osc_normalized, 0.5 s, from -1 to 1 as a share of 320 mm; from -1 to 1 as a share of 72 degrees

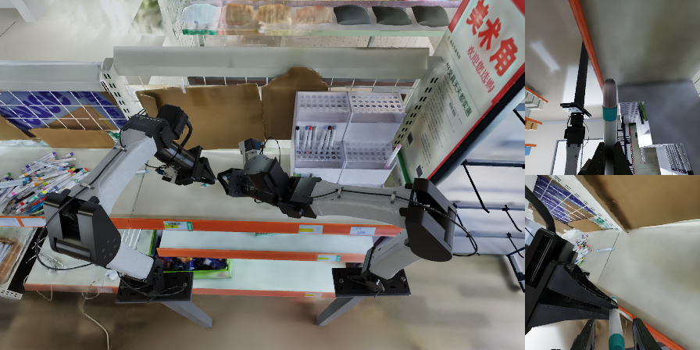R 230 93 229, 54 73 -42, 36 -65 -67, 33. L 238 136 203, -5 -58 -82, 99 -14 3, 9. Camera -195 -2 888, 54 0 -84, -2 -100 -1

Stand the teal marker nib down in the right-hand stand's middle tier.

[0.000, -0.001, 0.001, 0.000, 0.000, 0.000, 1.00, -0.001, 0.001, 0.001, 0.000, 0.000, 0.000, 0.25]
